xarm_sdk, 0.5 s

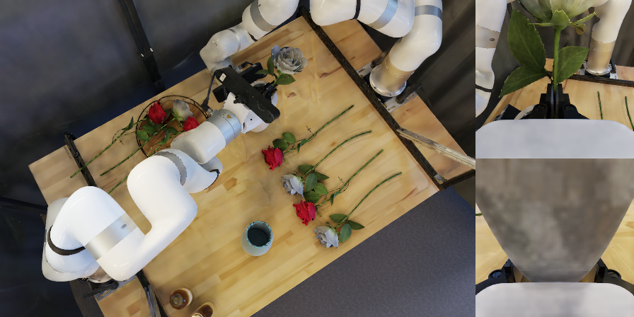R 106 -84 23, -96 -2 -27, -2 100 0, 76. L 97 -109 283, 23 -92 -31, -97 -23 -5, 3. Camera -252 230 1258, 23 -15 -96, -55 -84 0
right.set_servo_cartesian([105.9, -84.0, 23.3, -179.7, -74.2, -179.1])
right.set_gripper_position(730)
left.set_servo_cartesian([96.6, -108.7, 283.3, -171.8, -71.6, -84.5])
left.set_gripper_position(28)

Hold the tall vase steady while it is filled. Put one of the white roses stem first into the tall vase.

right.set_servo_cartesian([105.9, -84.0, 23.3, -179.6, -74.2, -179.3])
right.set_gripper_position(634)
left.set_servo_cartesian([95.6, -107.3, 276.7, -172.1, -71.6, -84.3])
left.set_gripper_position(0)
